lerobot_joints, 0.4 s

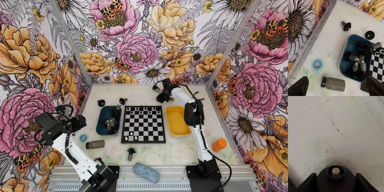R joints 18 146 128 -45 -11 -34, 561 -85 38, 37 31 -87, 80 -59 13, 65. L joints 51 56 64 -64 29 16, 207 435 255, 69 9 -72, 35 -91 22, 92. Camera -129 61 887, 64 -1 -77, 0 -100 1
{"right_j1.pos": 18.4, "right_j2.pos": 145.7, "right_j3.pos": 128.4, "right_j4.pos": -44.8, "right_j5.pos": -10.6, "right_j6.pos": -34.4, "right_grip.pos": 71, "left_j1.pos": 51.2, "left_j2.pos": 55.6, "left_j3.pos": 64.5, "left_j4.pos": -63.8, "left_j5.pos": 28.5, "left_j6.pos": 16.3, "left_grip.pos": 100}

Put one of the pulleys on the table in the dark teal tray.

{"right_j1.pos": 19.1, "right_j2.pos": 139.9, "right_j3.pos": 130.4, "right_j4.pos": -51.1, "right_j5.pos": -10.8, "right_j6.pos": -35.0, "right_grip.pos": 26, "left_j1.pos": 51.2, "left_j2.pos": 55.6, "left_j3.pos": 64.5, "left_j4.pos": -63.8, "left_j5.pos": 28.5, "left_j6.pos": 16.3, "left_grip.pos": 100}
